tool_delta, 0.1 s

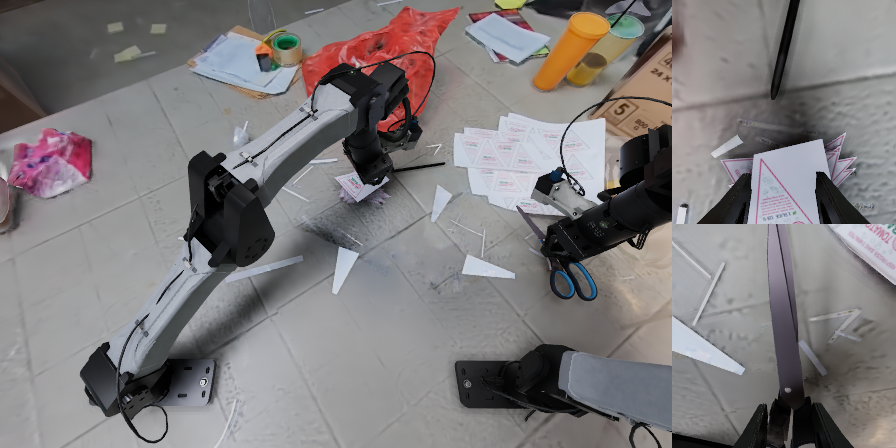R 400 480 170, -1 100 0, 94 1 35, 32. L 77 512 359, 24 97 9, 41 -2 -91, 46. Camera 552, -1 91 42, 100 1 0

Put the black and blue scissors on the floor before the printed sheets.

R490524516501498491497 L498501507502498499496
